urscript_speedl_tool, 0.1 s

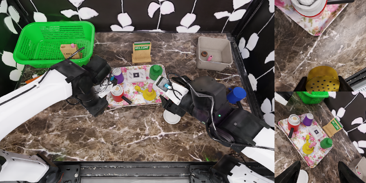R 112 500 265, -44 55 71, 56 -45 70, 65. L -149 600 234, 3 100 3, 75 0 -66, 49. Camera 719, 1 89 45, 100 -1 0

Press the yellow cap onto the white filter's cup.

speedl(in_tool([0.000, 0.000, 0.000, 0.00, 0.00, 0.00]), a=5) # right
rq_move(74) # right
speedl(in_tool([0.122, -0.010, -0.050, -0.01, -0.02, -0.07]), a=5) # left
rq_move(156) # left
